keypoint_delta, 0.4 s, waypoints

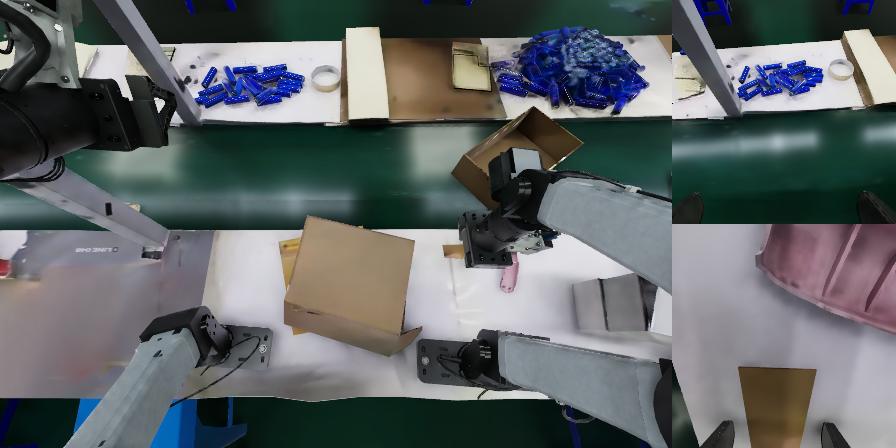R 258 544 159, 0 100 0, -2 0 -100, 53. L -253 246 265, 5 56 83, 100 2 -7, 92. Camera 557, -2 93 38, 100 2 0

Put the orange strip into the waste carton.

R500509492500503481500497499 L500500500
